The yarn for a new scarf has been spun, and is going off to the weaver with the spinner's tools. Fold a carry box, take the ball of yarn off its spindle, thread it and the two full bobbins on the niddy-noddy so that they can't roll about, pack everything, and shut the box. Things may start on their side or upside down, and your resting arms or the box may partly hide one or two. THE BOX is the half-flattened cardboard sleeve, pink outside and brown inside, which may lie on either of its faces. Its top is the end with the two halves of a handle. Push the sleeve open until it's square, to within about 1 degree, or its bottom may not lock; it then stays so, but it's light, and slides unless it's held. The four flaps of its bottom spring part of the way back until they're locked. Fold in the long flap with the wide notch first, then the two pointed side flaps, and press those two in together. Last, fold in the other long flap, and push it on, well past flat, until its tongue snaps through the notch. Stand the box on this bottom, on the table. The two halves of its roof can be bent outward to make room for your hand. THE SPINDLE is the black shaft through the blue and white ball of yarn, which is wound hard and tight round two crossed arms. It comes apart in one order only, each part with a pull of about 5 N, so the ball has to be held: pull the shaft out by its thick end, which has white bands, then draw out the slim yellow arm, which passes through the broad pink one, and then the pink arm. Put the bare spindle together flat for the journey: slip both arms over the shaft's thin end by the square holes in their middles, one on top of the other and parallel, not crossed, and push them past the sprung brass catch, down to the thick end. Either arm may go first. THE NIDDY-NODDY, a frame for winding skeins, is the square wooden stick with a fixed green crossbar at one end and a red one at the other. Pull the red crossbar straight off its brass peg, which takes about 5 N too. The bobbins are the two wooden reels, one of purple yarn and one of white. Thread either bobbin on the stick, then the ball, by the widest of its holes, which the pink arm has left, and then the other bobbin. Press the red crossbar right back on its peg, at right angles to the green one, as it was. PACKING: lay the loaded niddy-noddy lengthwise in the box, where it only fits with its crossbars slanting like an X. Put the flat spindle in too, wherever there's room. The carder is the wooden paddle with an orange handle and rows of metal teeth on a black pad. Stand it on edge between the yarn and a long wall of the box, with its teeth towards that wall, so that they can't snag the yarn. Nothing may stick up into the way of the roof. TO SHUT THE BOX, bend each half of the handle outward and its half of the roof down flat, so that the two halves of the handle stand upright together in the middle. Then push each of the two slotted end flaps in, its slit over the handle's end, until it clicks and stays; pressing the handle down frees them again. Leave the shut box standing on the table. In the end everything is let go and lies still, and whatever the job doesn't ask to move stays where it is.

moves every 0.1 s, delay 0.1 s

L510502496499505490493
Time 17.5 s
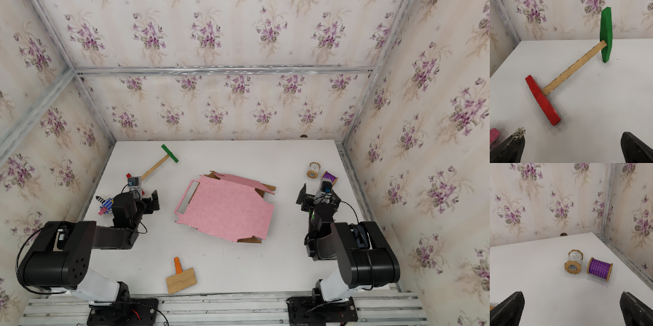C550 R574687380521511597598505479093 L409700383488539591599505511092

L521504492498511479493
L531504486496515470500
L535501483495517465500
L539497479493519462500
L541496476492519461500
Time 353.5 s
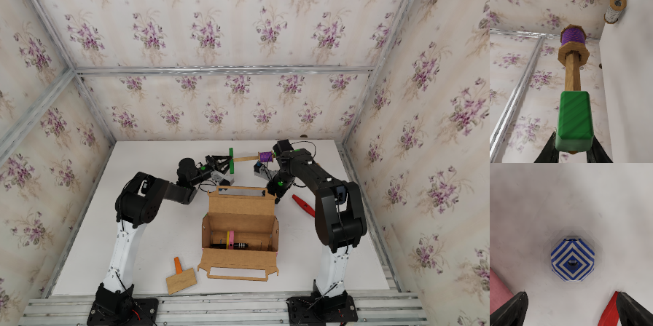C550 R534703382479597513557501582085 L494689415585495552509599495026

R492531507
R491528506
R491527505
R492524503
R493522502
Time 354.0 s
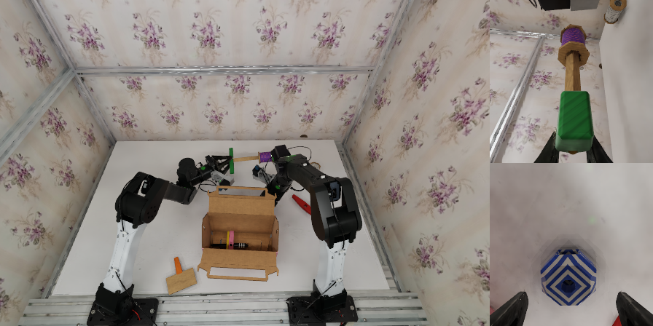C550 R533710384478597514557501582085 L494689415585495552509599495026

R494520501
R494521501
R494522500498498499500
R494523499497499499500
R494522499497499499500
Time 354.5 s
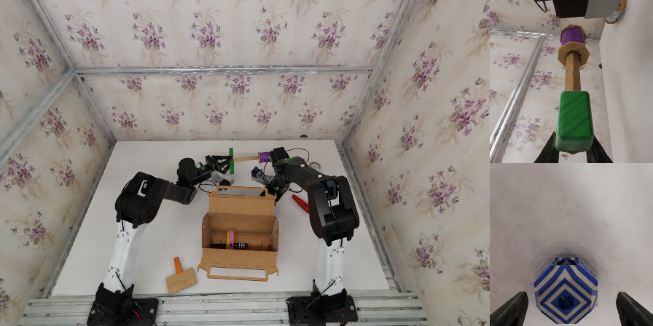C550 R532713385478596514557501582085 L494689415585495552509599495026

R494520499
R495517498
R496515498
R497514497
R497514497497499499500
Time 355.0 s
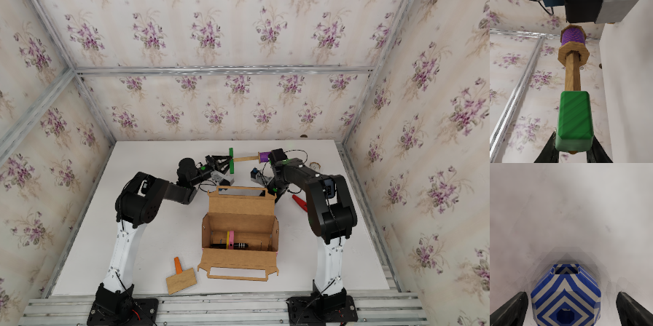C550 R531715386478596515557501582085 L494689415585495552509599495026

R497514497497499499500
R498512497
R498507498
hold
hold
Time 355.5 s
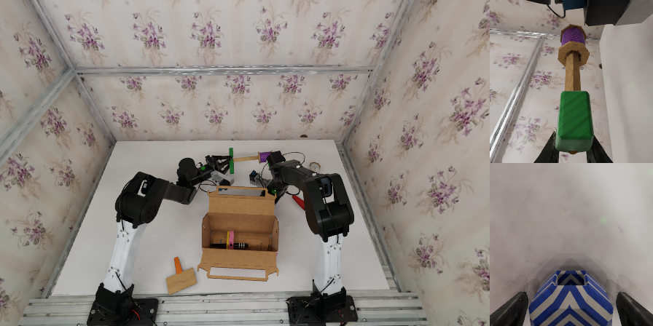C550 R531718385479597512557503582085 L494689415585495552509599495026

hold
hold
R501499500500500500460
R501500500500500500460
R500500500500500500460
R500499500500500500460
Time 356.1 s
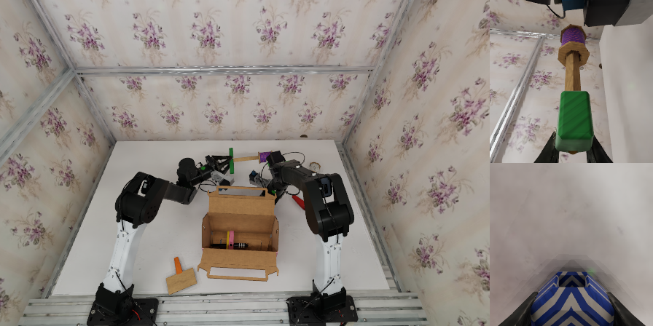C550 R531718385478597512557502582060 L494689415585495552509599495026

R501499500500500500460
R501499500500500500460
R501485500
R502471499501499499490
R507456502504497497490
R512443506509494496490
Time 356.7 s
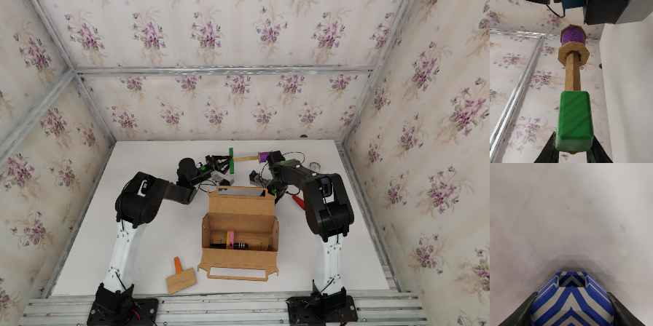C550 R531717384479597509556504582060 L494689415585495552509599495026

R523431511517488491490 L499500499499502499490
R533425512522483487490 L499500498498503499490
R543425512524480482490 L496500490492512497490
R548426511525479478490 L493499483485520496490
R546431507523480476490 L489499476479526495490
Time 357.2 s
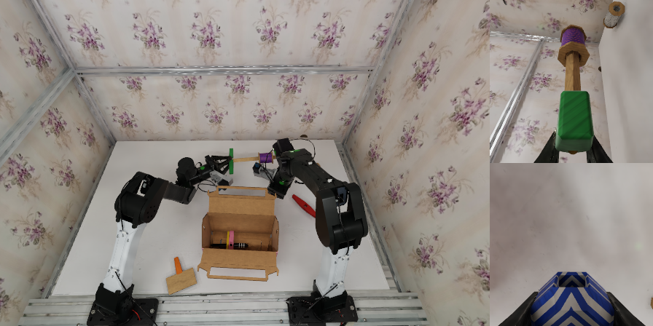C550 R540695386488596525540481590060 L493689414589495546510599491026

R543433504521481475490 L488498471476529495490
R523448506516485480490 L492497472479526497490
R505462509513490484490 L496495475483521498490
R499475508509494490490 L500495482488514499490
R499482505506497493490 L502495487492509499490
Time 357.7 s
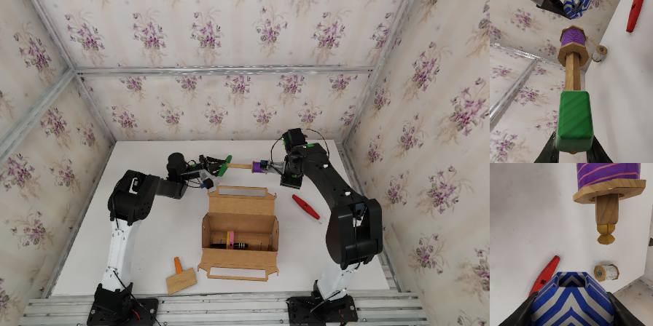C550 R546682387501592539518461590060 L489690407597498523509594468026

R503484505505499496490 L501494493495505500490
R505484506505500497490 L500493496496503500490
R505484506505500497490 L500494498497501500490
R505485506505500497490 L500494498
R504487505505500498490 L500493499
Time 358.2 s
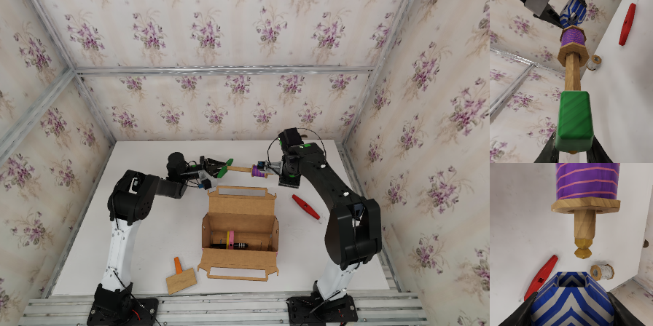C550 R546680388503591541516459590060 L489690405598499519508593464026

R503491503503500499490 L500493499
R501493501 L500492499
R500493501 L500492499
R499495500 L500494499
R500495500
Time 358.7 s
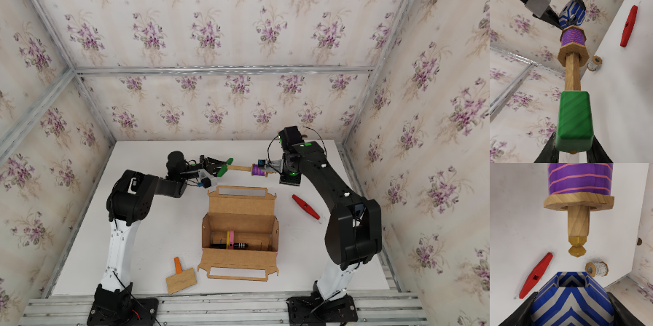C550 R547679389504591542515458589060 L489688405598498519508593464026

R500496500 L500502499
R500498500 L500503499
L500503499
L500503499
L500503499
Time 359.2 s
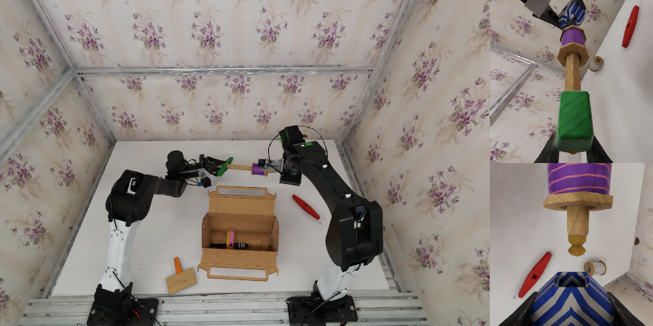C550 R547678389504590543515457589060 L489687405598498519508593464026

L500503499
L500503499
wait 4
R497502502
R496504504
R496505505
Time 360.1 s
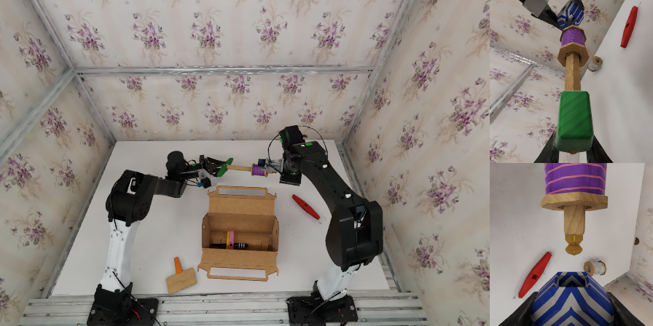C550 R547677389504590543516457589060 L489688405598499519508593463026

R495507506
R494509507
R493510507
R494510506
R496511505
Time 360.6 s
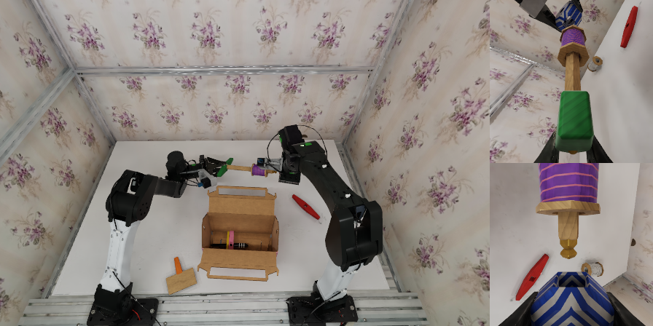C550 R546677390503589545515455588060 L489688405598499519508593463026

R498511504
R498511503
R498511503
R498510502
R499506501
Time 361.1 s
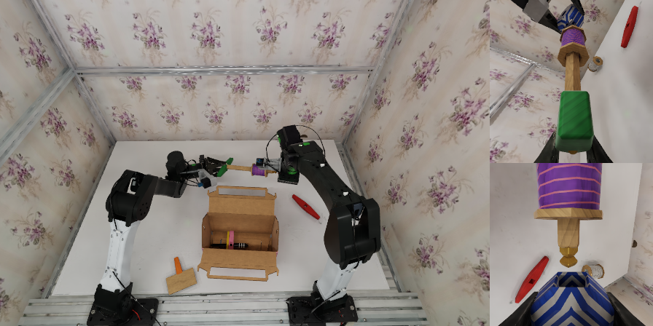C550 R545679391503590543515457589060 L489688405598498519508593464026

hold
hold
hold
R499499501
R497500501
R494501502
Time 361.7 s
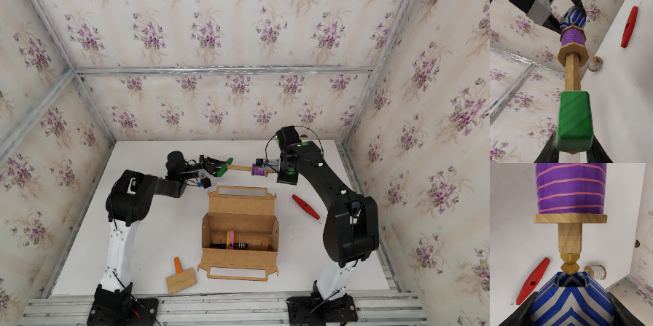C550 R545679391503590544516456589060 L489688405598498519508593464026

R493503501
R492503502
R493503502
R493502502
R493503501
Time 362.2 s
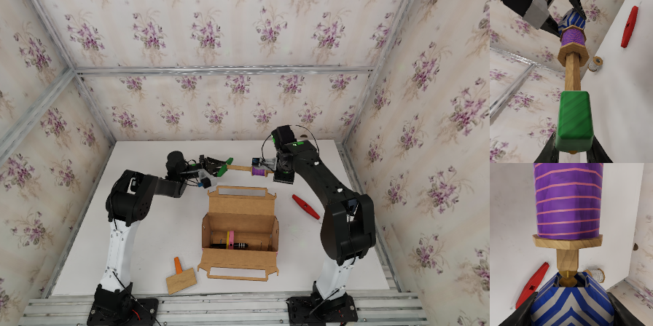C550 R541680392503590544516456589060 L489688405598498519508593464026

R493503501
R494503501
R494503501
R493503501
R495503500
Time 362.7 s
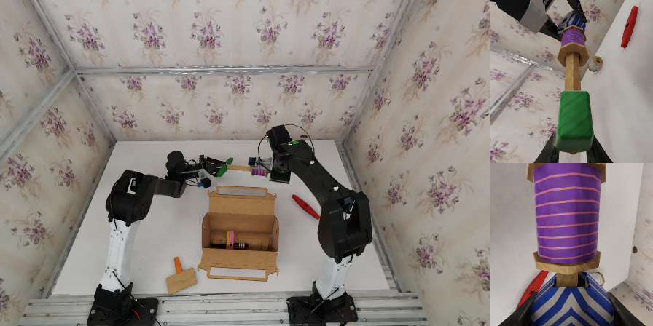C550 R538680393503590544516456588060 L489688405598498519508593464026

R495503500
R495503500
R495503501
R493504500
R492504500
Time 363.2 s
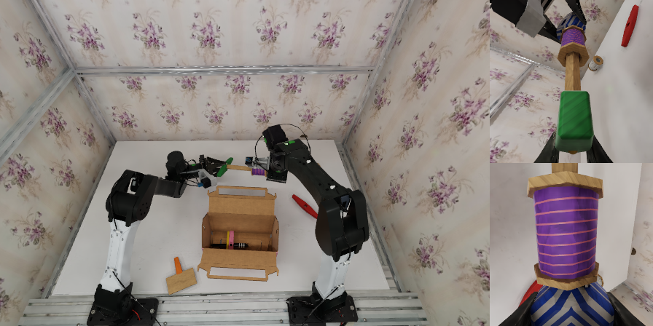C550 R536681394504589545516455588060 L489688405598498519509593464026

R491504500
R490505500
R489505499
R489505499
R489505499
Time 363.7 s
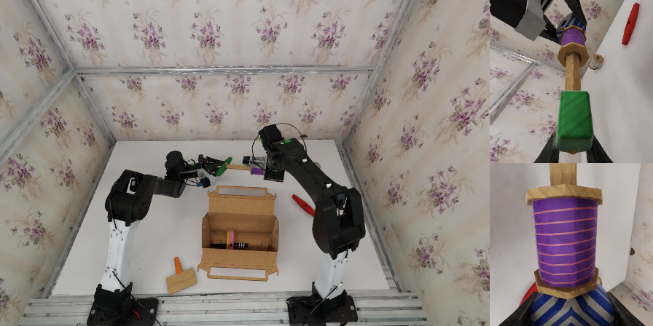C550 R534681395505589545516455588060 L488688406598498520509593464026

R489505500
R489505499
R489505499
R489506500
R490506500
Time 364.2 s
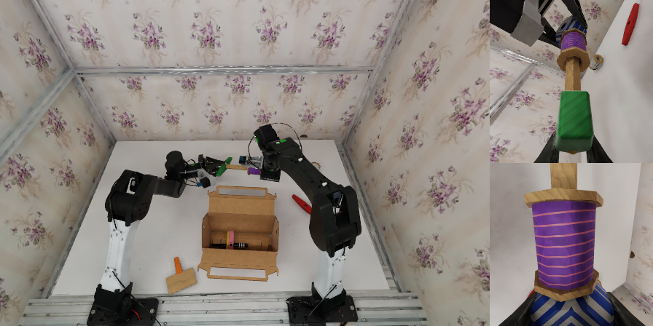C550 R531681396505589545516455588060 L488688406598498520509593464026

R489506500
R489505500
R490505500
R489505500
R489505500
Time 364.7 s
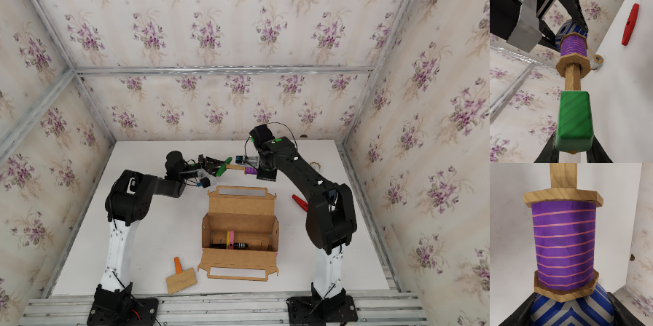C550 R528682397505589544516455588060 L488688406598499520509593464026

R490505500
R489505500
R489505500
R489505501
R489505501
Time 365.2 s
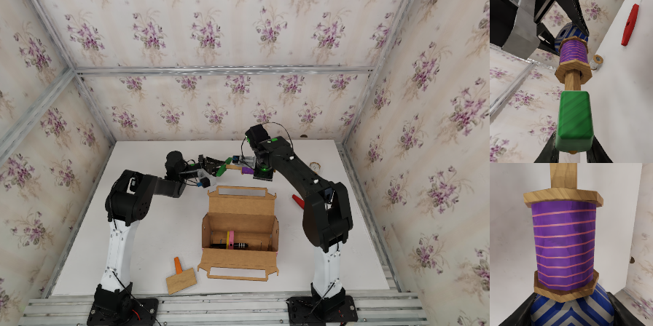C550 R525683397505590544516456588060 L488688405598499520509593463026

R489505501
R490505500
R492504500
R495504499
R496503499
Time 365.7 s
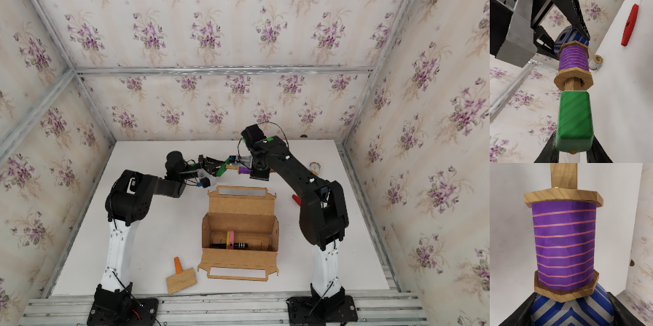C550 R522683398505590544516456588060 L488688405598499520509593463026

R497503499
R497503499
R497503499
R497503499
R497503499
R498502499
R500502499
hold
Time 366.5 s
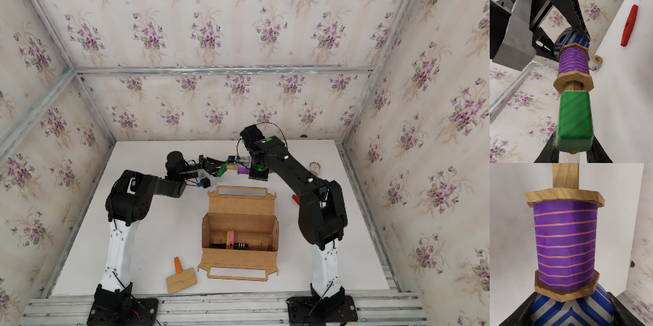C550 R521684398504590544516456588060 L488688405598499519508593464026

hold
L499499501
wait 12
R500501499500500500524
R500501499500500500524
R501500499500500500521
R501498500
R500497500
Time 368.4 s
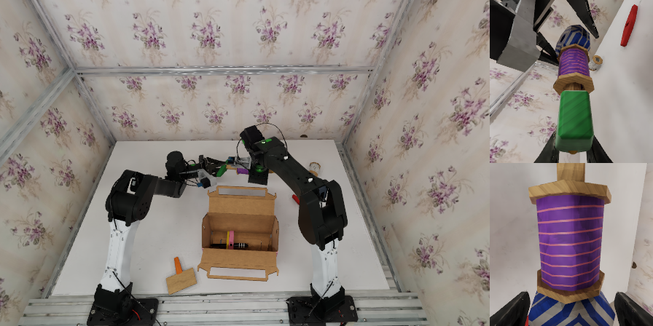C550 R521685398504590543515457589082 L488688405598499519508593464026

R500497500
R500481492
R501465483
R513451476500508503487
R523439471501515507487
R539439472501527512492
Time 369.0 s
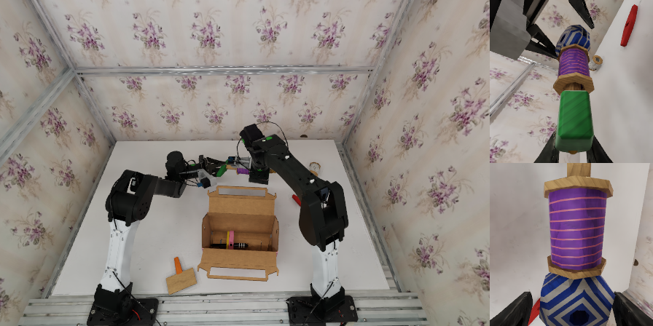C550 R523678393505591541519458589070 L488688405598499519508593464026

R552447473500537515500
R554464484498540515500
R547477492498539514500
R537486501498537514500
R533490507498536514500
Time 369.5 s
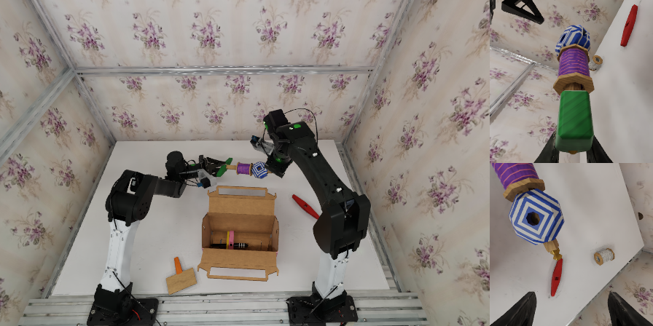C550 R541664389508591540561464571070 L488688405598499519508593464026

R535495513499538515500
R537502516498539514500
R538506514497540514500
R537504514498539514500
R535505513499537514500
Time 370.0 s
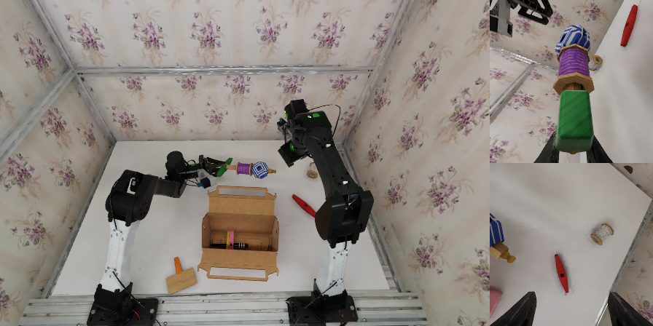C550 R555663396510593535591477534070 L488688405598499519508593464026

R534508512499535513500
R533517517499534512500
R533526523499534511500
R530539529500530510500
R527548534501527509500
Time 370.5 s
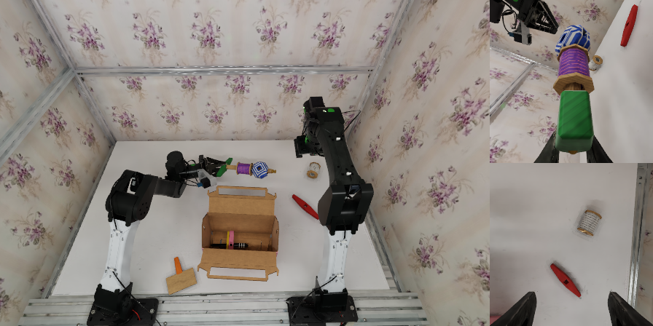C550 R569671403511595529599490494070 L488688405598499519508593464026

R525553536502524508500
R524559537502522507500
R526563534502521506500
R527565532503521506500
R520544522503515504500
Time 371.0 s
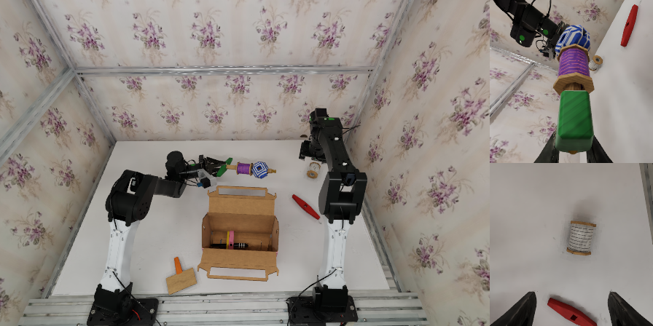C550 R578694415511596525595497469070 L488688405598499519508593464026

R512522516504510503500
R505505510504505501500
R502499507503503500500
R502500503
R502501501
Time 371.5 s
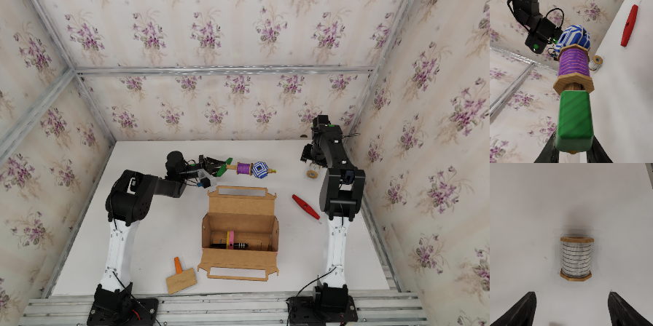C550 R581699418511596527592500462070 L488688405598499519508593464026

R502501501
hold
hold
hold
hold
